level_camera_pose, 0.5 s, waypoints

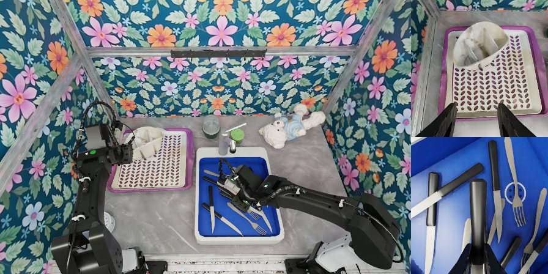R 112 806 347, -29 90 32, 55 -12 83, 15. L -309 675 473, 1 76 65, 100 0 -1, 50. Camera 892, -1 78 63, 100 1 0
R528701337471590532555488583015 L423669368501576565600500499050

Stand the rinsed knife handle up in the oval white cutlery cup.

R523693346447568550535464587000 L437668361517561577599489488050
